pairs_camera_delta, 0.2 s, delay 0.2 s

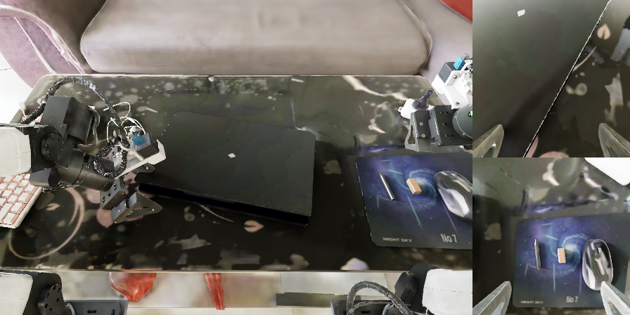R 364 -27 528, 5 27 96, 100 -2 -5, 93. L -167 59 574, 66 30 69, 30 74 -60, 94. Camera 549, 0 -62 -78

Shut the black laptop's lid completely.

R: position x=-9 y=-9 z=-5 rotation rx=+1.2 ry=-3.0 rz=+0.7 grip=+1 | L: position x=-2 y=+27 z=+27 rotation rx=-1.4 ry=-1.3 rz=+1.1
